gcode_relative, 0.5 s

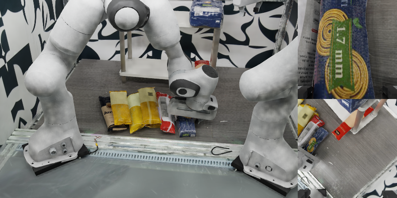R 382 -320 454, -1 2 -100, 72 -69 -2, 78. L 206 -103 30, 20 24 -95, 16 -97 -21, 78. Camera -879 -59 826, 84 9 -54, 11 -99 0

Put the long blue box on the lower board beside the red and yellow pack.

T2 G91 G1 X0.6 Y-5.7 Z-4.4 A-3.3 B-0.3 C2.1 S78.0
